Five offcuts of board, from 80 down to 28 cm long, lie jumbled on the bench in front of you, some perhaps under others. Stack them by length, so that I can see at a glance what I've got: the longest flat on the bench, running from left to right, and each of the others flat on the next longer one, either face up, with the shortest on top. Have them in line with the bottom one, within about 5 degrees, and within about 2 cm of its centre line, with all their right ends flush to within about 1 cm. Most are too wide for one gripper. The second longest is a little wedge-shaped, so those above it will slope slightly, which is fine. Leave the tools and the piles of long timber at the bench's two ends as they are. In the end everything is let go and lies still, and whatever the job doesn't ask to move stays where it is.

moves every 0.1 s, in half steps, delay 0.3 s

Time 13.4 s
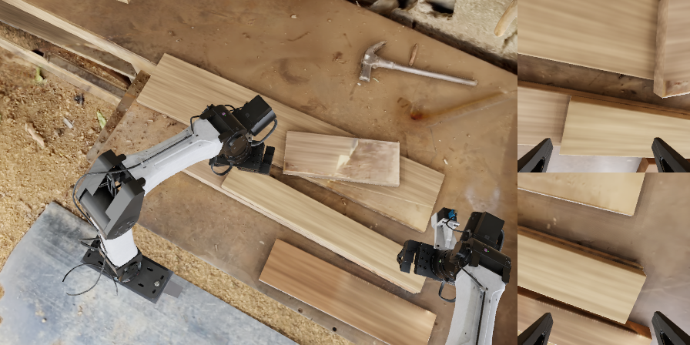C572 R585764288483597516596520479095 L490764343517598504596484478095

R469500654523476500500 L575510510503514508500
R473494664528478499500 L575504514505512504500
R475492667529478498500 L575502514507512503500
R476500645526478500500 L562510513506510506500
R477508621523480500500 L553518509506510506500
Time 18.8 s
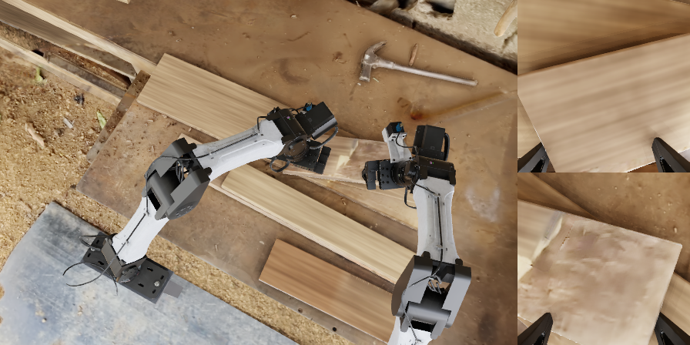C572 R571775343478592533597518516095 L522776350521597510592484465095

R309396474508476535500 L564370455504528446500
R282394462512480535500 L531374448504532446500
R259392455519484533500 L500384443505536445500
R258396456524488530500 L490398447505538445500
R265404468528494530500 L491414449504540443500
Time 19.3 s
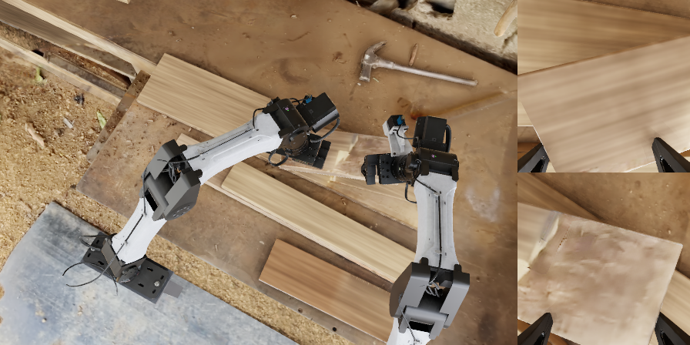C572 R567767341478593531597519513095 L518766348518598509593487465095

R275408476531498530500 L495428454504542443500
R282410484532502532500 L494436457503542444500
R285408489535504533500 L489440457504542446500
R286406490536506534500 L484444456502542447500
R285406493537508536500 L475450452500540451500
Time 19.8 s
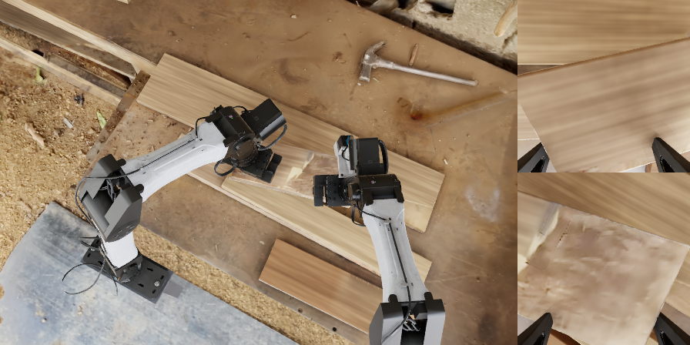C572 R540762327480594528598519508095 L492761340514599505590489458095

R285406493538512538500 L470454448496540453500
R287408495536514539500 L460460440494540457500
R288408494536516541500 L455466432491540459500
R289408495536518541500 L448472424487540461500
R295412501534520543500 L446478421484538463500
